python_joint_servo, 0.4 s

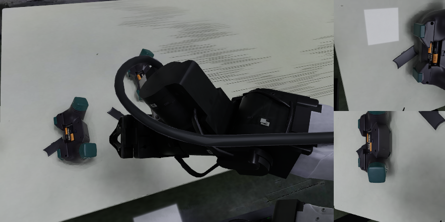R joints 50 74 54 -33 1 53, 224 -46 163, 40 47 -79, 6 -87 -49, 72. L joints -8 95 77 -65 20 -10, 314 207 141, 9 -35 -93, 0 -94 35, 13. Camera 56 -9 562, 46 -24 -86, -25 -96 14
right.servo_j([0.870, 1.283, 0.942, -0.573, 0.013, 0.921])
right.gripper.move(0.072)
left.servo_j([-0.143, 1.658, 1.349, -1.129, 0.350, -0.183])
left.gripper.move(0.013)

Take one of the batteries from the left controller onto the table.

right.servo_j([0.960, 1.434, 0.902, -0.366, 0.048, 1.027])
left.servo_j([-0.177, 1.746, 1.332, -1.064, 0.435, -0.236])
left.gripper.move(0.011)
